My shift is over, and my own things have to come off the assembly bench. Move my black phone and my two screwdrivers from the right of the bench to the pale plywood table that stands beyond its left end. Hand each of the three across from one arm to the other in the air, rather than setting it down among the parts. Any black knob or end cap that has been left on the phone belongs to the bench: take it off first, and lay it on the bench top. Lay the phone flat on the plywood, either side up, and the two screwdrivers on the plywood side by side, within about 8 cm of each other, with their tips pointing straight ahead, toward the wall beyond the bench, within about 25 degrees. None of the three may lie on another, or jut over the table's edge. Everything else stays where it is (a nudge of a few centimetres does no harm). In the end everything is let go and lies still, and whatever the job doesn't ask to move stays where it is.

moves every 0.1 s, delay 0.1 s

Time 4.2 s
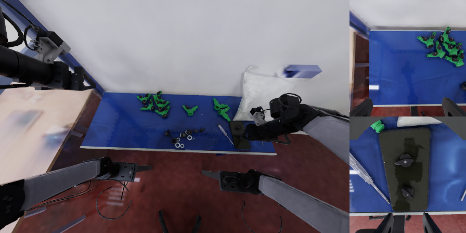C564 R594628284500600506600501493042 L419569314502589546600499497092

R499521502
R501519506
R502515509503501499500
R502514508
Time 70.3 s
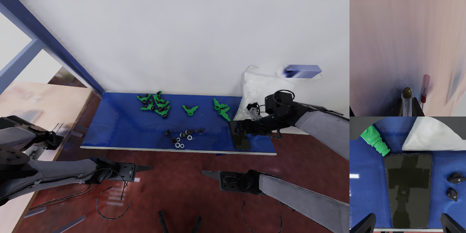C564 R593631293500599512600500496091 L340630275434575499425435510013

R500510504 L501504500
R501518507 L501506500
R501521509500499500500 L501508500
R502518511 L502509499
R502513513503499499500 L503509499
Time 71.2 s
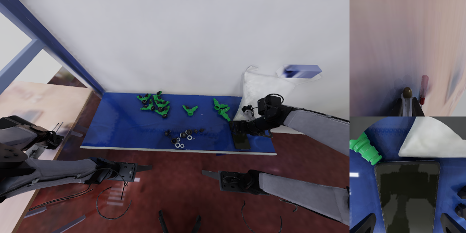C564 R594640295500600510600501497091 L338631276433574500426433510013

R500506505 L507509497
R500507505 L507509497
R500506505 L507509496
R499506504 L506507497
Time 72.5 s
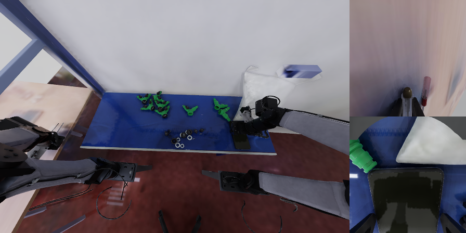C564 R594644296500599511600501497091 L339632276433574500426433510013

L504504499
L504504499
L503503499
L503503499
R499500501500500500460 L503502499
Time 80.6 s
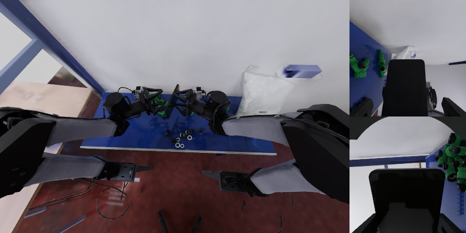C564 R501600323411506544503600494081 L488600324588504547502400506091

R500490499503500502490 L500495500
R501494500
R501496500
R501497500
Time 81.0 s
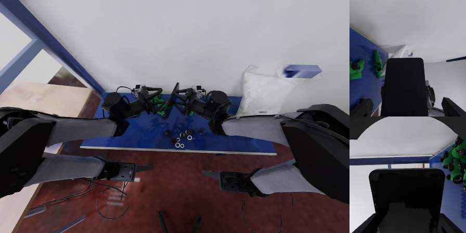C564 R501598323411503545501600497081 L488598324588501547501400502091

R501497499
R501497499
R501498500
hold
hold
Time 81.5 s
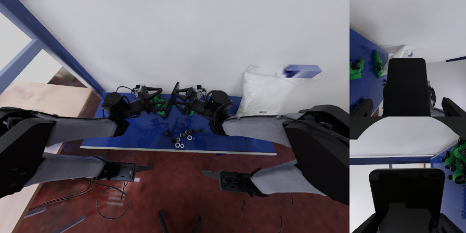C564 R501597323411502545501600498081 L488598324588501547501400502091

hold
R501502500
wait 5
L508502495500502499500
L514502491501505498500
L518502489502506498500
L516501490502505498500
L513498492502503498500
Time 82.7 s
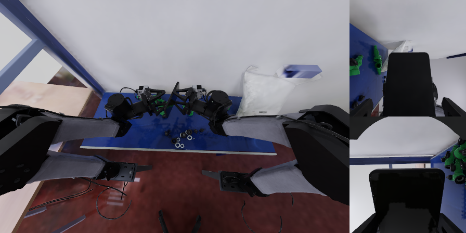C564 R501597323411502545501600498081 L492599321591501542500400502091

L511497494502502497500
L507498497
L505500499
L505499499
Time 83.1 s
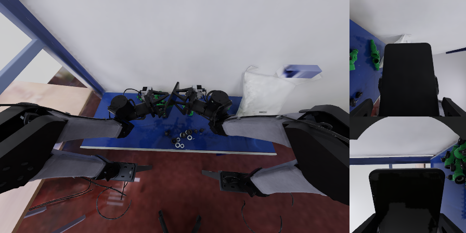C564 R501597323411502545501600498081 L496598319592499538499400500091

L507499499
L507500499
L505500500
L503500502500497499500
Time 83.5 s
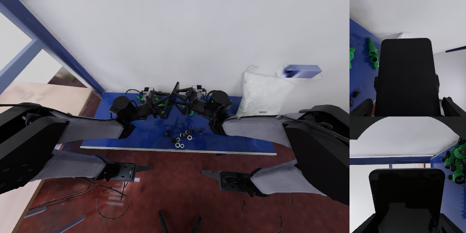C564 R501597323411502545501600497081 L498598317593499537499400500091

L501501503500497499500
L500501503
L500501503
L500501502
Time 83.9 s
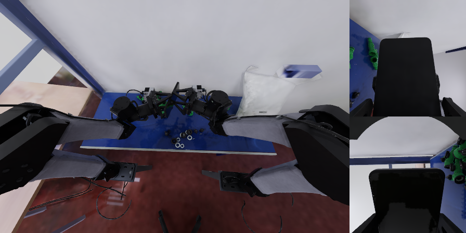C564 R501597323411502545501600497081 L499598317592499538499400500091

L500501502
hold
hold
hold
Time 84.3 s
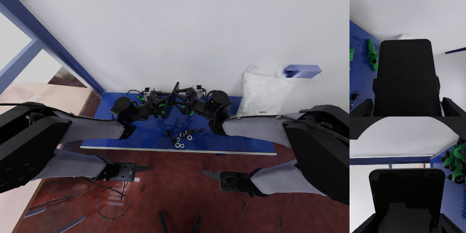C564 R501597323411502545501600497081 L499598318592498540498400500091

hold
hold
L500502499
L500502499
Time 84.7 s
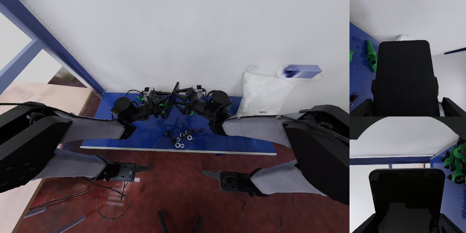C564 R501597323411502545501600497081 L499598318592497540498400499091

L499502499
L499502499
L499502499
L499502499
L499502499
hold
L500502499
L499502499
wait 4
L500500500500500501460
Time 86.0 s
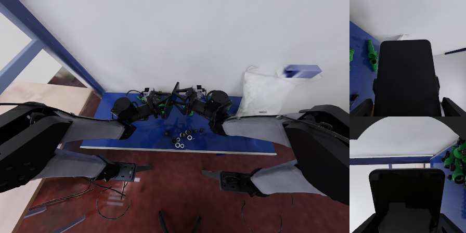C564 R501597323411502545501600497081 L499598318592498540498400500091

L500500500500500501460
L500500500500500500460
L500500500500500500460
L501500500500500500460
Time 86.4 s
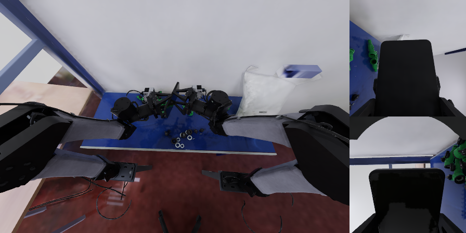C564 R501597323411502545501600497081 L499598318592498540498400500082

hold
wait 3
R500501500500500500514
R500501500500500500511
R500501500500500500510
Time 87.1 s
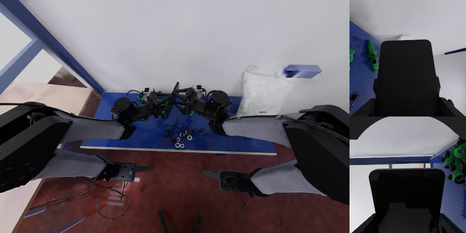C564 R501597323411502545501600497086 L499599318592499540498400500082

L500497500
L500496500
L500496500
R513501494 L500496500
R527501487 L500496500
R533500484 L500496500
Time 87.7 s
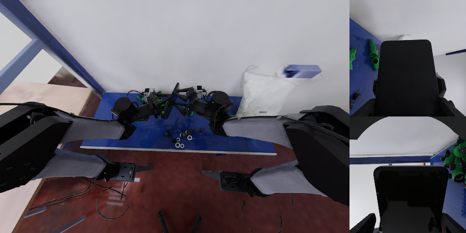C564 R503598321410502544501600497091 L499599318592499540499400501082

R535497485 L486498496502498501490
R532497484 L471500492501496503490
R533500482 L460499487502494504490
R522501488 L468491493504496503490
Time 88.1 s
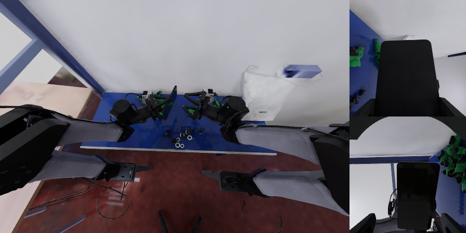C564 R515596316411501546500600497091 L494602316590503543501400504082

R517502490 L470492494505495506490
R514503490 L468500494502494510490
R516504491 L465505493500493512490
R510503495 L462509495499492514490
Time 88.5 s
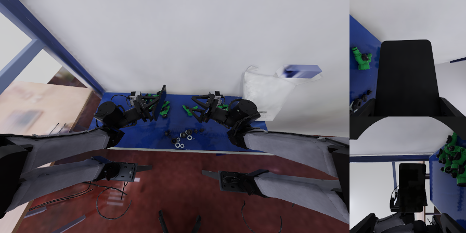C564 R521596312411501545500600498091 L483599315585505552506400501082

R504503498 L461515496497491516490
R501505499 L465520496495492515490
R501505500 L464521495494492516490
R502505501 L462522495493491517490
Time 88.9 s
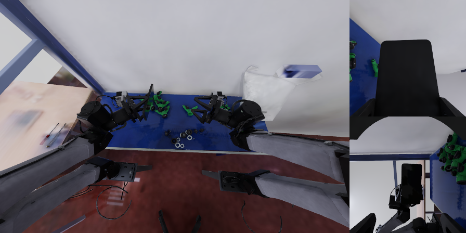C564 R523595311410500544499600499091 L470600315577515562518402502082

R502505501 L464518496494492515490
R502505501 L463512498496492515490
R501505501 L461509500497491516490
R500504501 L466501501499493514490
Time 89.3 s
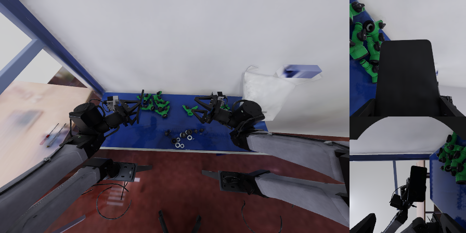C564 R523595311410500544499600499091 L459607315567529568530405511082

R500504501 L464497502500492516490
R500504501 L461497503499491517490
R500504501 L464496504500492515490
R500504501 L462497504499491516490
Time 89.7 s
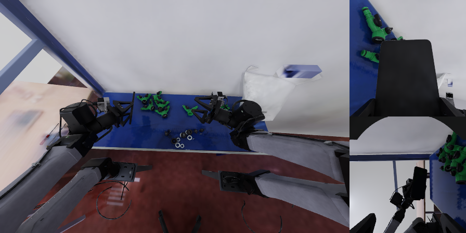C564 R523596311410500544500600498091 L446611315552542574542412521082

R500503501 L460498503498491517490
R500503500 L463496504499492516490
R500502500 L460497505498491516490
L459500505496491517490
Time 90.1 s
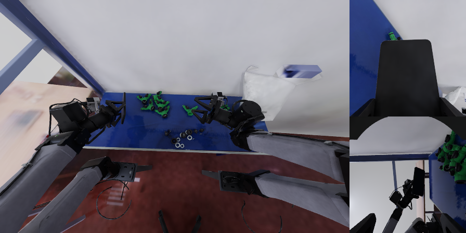C564 R523596311410501544500600497091 L434612316537551578552419529082

L462499505496491515490
L459498505496491516490
L456498506496491517490
L458497506496491516490
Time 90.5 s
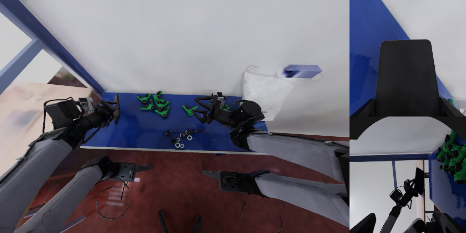C564 R523596311410501544500600497091 L423615317521560577559429539082

L457496507496491517490
L455496507496491517490
L456495507496491516490
L453495508495491517490
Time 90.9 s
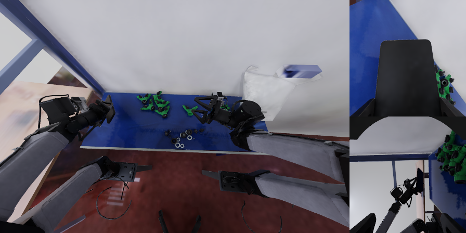C564 R523596311410501544500600497091 L411618318504567574564441550082

L451493509495491518490
L452491510496491517490
L449491510496491518490
L447490511497491519490
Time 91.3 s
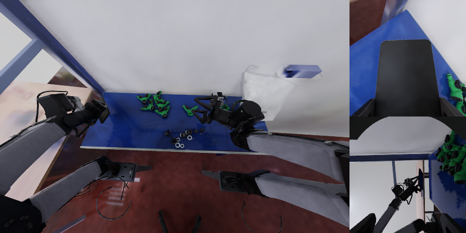C564 R523596311410501544500600497091 L399622319489573567566455560082

L447489513497491519490
L445487514497491519490
L443486514497491520490
L443486514497491520490
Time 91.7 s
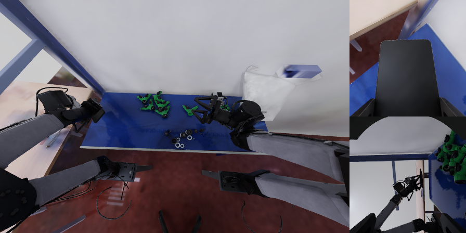C564 R523596311410501544500600497091 L386624321474576559566470568082

L442487513496491520490
L441487513495491520490
L440486513495490519490
L439486513496490518490
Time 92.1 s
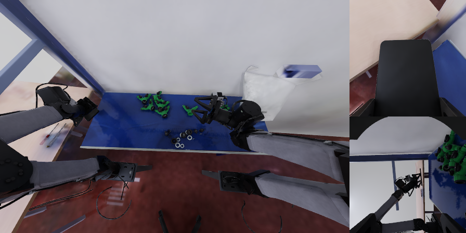C564 R523596311410501544500600497091 L373626324459576550565486575082

L439486512497489516490
L440487511498489514490
L441488511499491511490
L441488512501494509490
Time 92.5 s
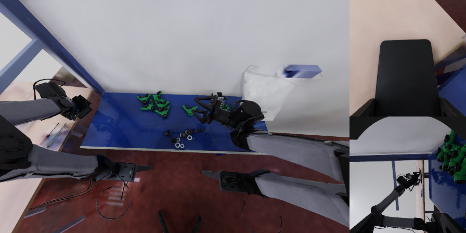C564 R523596311410501544500600497091 L360627327448574543560496580082

L441489512501496507490
L453489510502498506490
L457491512502499505490
L461494514503501503490
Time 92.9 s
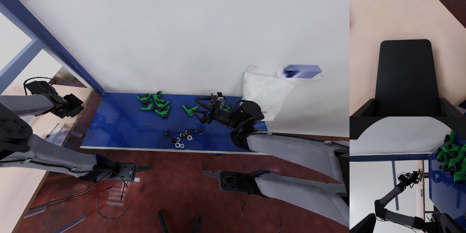C564 R523596311410501544500600497091 L343628329442572538555501584082

L460496515503501503490
L463496513503501502490
L474493510503501502490
L478493510503501502490
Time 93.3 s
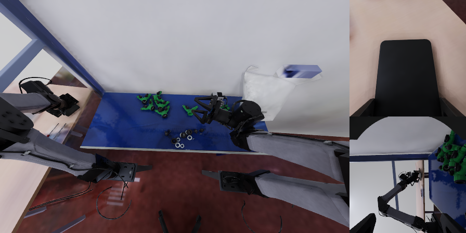C564 R523596311410501544500600497091 L334630332441571537554502584082

L480495509503502502490
L479497508503501502490
L480498506503501502490
L484497505503500502490
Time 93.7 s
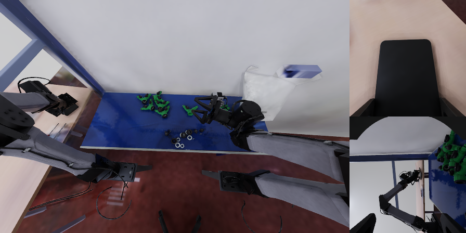C564 R523596311410501544500600497091 L331632333441572537555502584082

L486496506504501502490
L488498506503501502490
L488500505503501502490
L489502504
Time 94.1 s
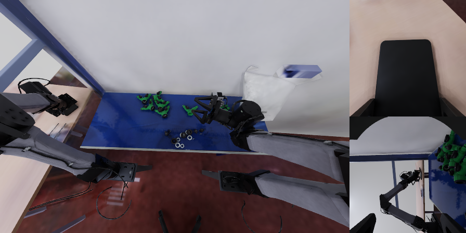C564 R523596311410501544500600497091 L330632333441571538555501583082

L490503503
L491503501
L492503501
L492503500
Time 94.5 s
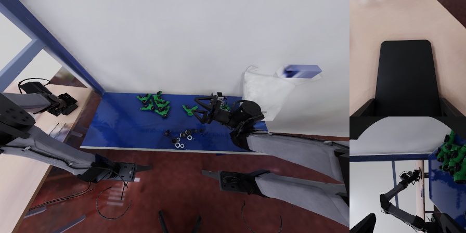C564 R523596311410501544500600497091 L329632334440569539555501583082

L492503500
L492503500
L493503500
L495503499
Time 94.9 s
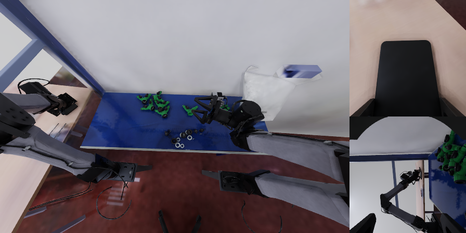C564 R523596311410501544500600497091 L328632335440569541556500583082

L498502499
L500502498
L500502498
L500502499
L500502499
L500502498
L501502498
L501502498
L501502498
L501501499
L501502499
L501502498
L501501499
L501502499
L501502499
L501501499
L501501499
L501501499
L501500499
L501500499499499499514
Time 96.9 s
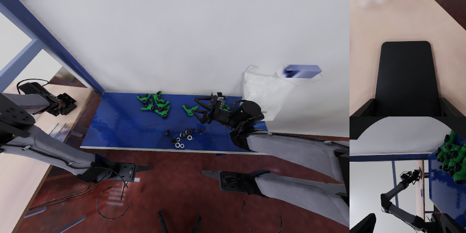C564 R523596311410501544500600497091 L327632335440569541556500583082

L501499499499499499512
L501499499499499499511
hold
L501492499
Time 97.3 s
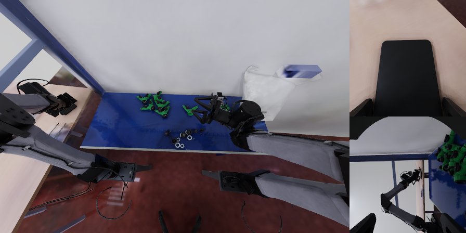C564 R523596311410501544500600497091 L327632335440569540556500583091

L501486499
L510482494
L519477488
L527476483
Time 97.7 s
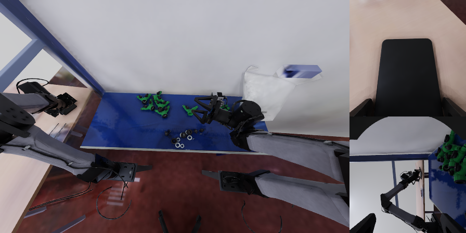C564 R523596311410501544500600497091 L327632334441571539556501583091

L530475481
L526474486503500503500
L523477490504500503500
L521480494504500502500
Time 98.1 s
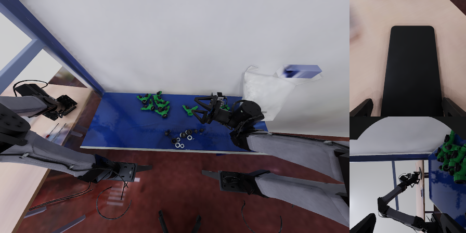C564 R523596311410501544500600497091 L334630327441572537555502583091

L518481497504500502500
L515480499504500503500
L515481498504500503500
L515482498504500503500
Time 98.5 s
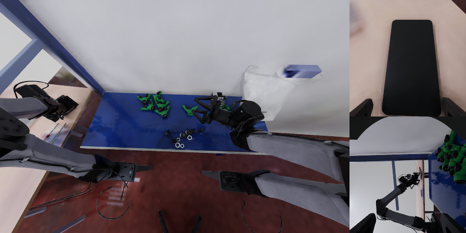C564 R523596311410501544500600497091 L337629325441572537555502583091

L515482498504500503500
L514481499504500503500
L511481500504500503500
L509482501505500503500
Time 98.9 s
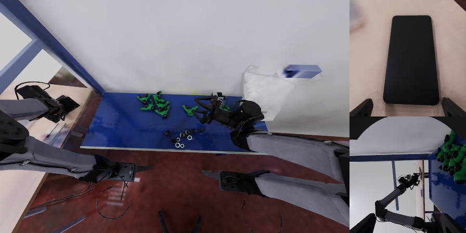C564 R523596311410501544500600497091 L340628323441572537555502583091

L508484502504500502500
L508485502504500502500
L507484502504501502500
L507484503504501502500
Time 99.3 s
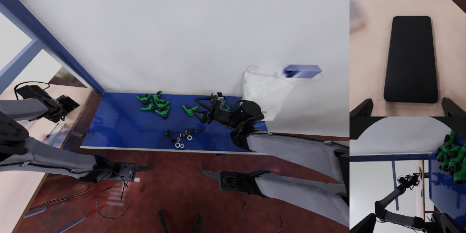C564 R523596311410501544500600497091 L340628323441572537555502584091

L506486503504501502500
L504492502
L502498501
hold
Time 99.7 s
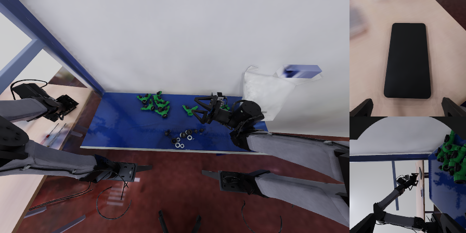C564 R523596311410501544500600497091 L342624323440570539555501583091

hold
hold
hold
hold
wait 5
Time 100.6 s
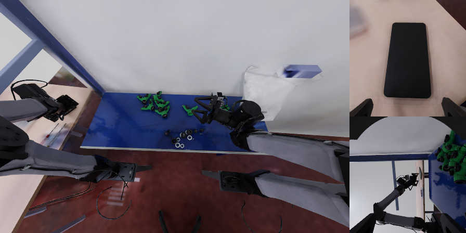C564 R523596311410501544500600497091 L342624323440569539555500583092

hold
hold
hold
hold
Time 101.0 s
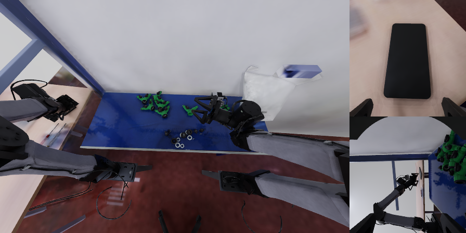C564 R523596311410501544500600497091 L342624323440569540555500583092

hold
hold
hold
hold
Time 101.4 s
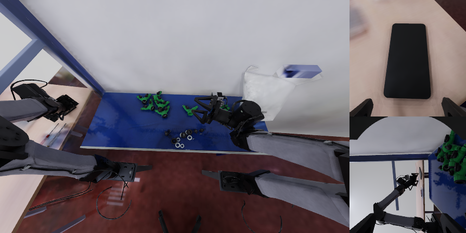C564 R523596311410501544500600497091 L342624323440569540555500583092

done
